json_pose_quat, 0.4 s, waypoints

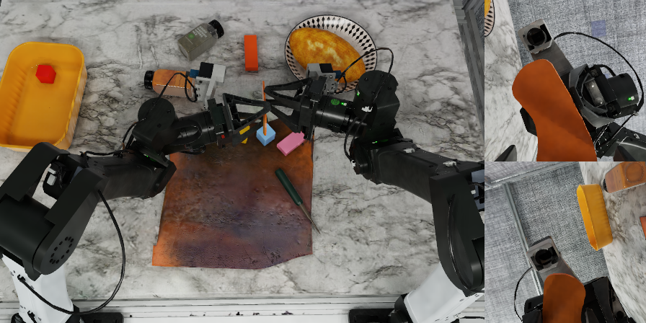R 389 -65 175, 36 93 -11, -29 -1 -96, 29. L 355 -47 177, 25 -97 4, -16 0 99, 67. Camera 4 3 863, 36 -2 -93, -1 -100 2
{"right": {"position": [0.389, -0.065, 0.175], "rotation": [0.665, -0.709, 0.234, -0.032], "gripper": 0.029}, "left": {"position": [0.355, -0.047, 0.177], "rotation": [0.706, 0.692, 0.032, 0.147], "gripper": 0.067}}

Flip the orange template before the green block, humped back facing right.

{"right": {"position": [0.389, -0.065, 0.176], "rotation": [0.665, -0.708, 0.234, -0.032], "gripper": 0.000}, "left": {"position": [0.354, -0.047, 0.178], "rotation": [0.704, 0.694, 0.030, 0.149], "gripper": 0.005}}
